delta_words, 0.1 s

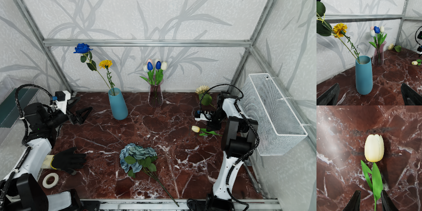R 290 819 512, -22 98 2, 27 4 96, 28. L -343 586 494, 65 10 76, 76 -2 -65, 95. Camera 885, 0 77 64, 100 0 0

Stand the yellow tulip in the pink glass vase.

R left 8 down 25 away 7 tipaway 1 ccw 1 open 1 L right 0 tipaway 0 open 1
